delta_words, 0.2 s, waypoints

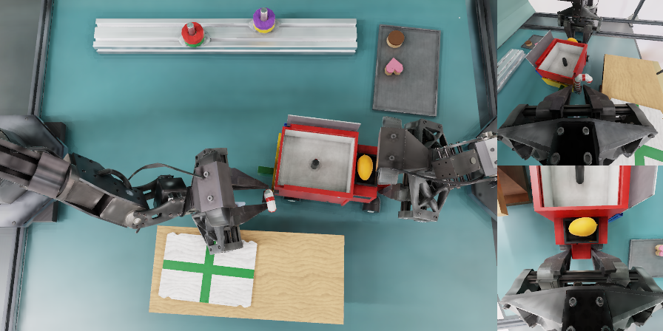R 201 748 149, -40 91 6, 14 0 99, 40. L -4 694 112, 85 51 15, 17 1 -98, 23. Camera 796, -4 97 23, 100 4 0

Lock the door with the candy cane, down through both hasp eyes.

R right 0 tipaway 0 close 16 L right 1 up 2 tipaway 0 open 1
